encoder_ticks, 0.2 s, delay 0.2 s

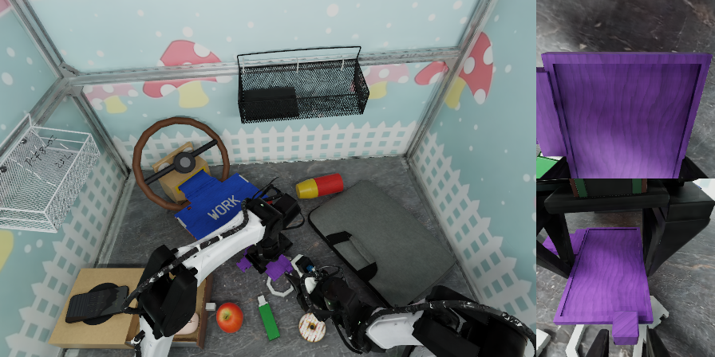R joints 48 87 13 53 7 3, 254 -54 78, 71 61 -36, 65 -76 0, 23. L joints -46 122 103 -69 1 -85, 297 6 83, 3 -5 -100, 65 -76 5, 72. Camera -50 1 861, 64 0 -77, -4 -100 -3
2597,3033,2191,2652,2127,2082,23,1526,3432,3223,1267,2058,1078,72

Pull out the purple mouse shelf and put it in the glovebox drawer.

2605,2931,2154,2556,2137,2082,50,1525,3434,3226,1256,2053,1078,31
